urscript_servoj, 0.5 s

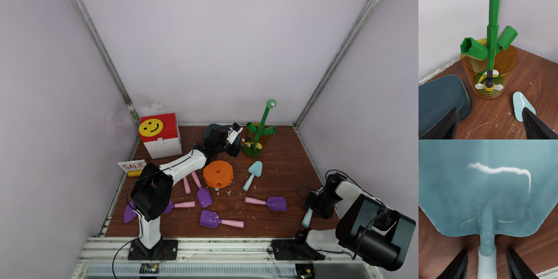R joints -37 83 41 -52 2 4, 151 -425 15, -9 3 -100, -66 -75 4, 42. L joints -37 111 84 2 14 5, 433 -78 203, 55 -73 -41, -79 -61 4, 79. Camera -49 63 800, 64 1 -77, 0 -100 -1
servoj([-0.6540, 1.4483, 0.7136, -0.8993, 0.0265, 0.0648]) # right
rq_move(139) # right
servoj([-0.6462, 1.9368, 1.4665, 0.0406, 0.2435, 0.0834]) # left
rq_move(39) # left

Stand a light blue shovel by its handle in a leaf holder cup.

servoj([-0.6540, 1.4498, 0.7136, -0.8960, 0.0265, 0.0634]) # right
rq_move(255) # right
rq_move(37) # left
